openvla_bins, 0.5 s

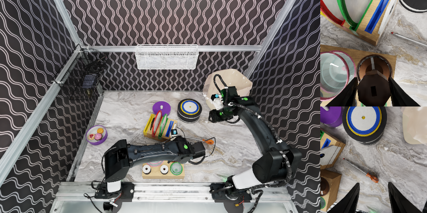R 305 67 807, -15 33 93, 96 -17 21, 52. L 75 241 771, -9 18 98, 99 -12 11, 56. Camera 870, -1 -63 -77

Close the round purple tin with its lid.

128 128 128 128 128 128 148 128 110 108 128 128 127 155
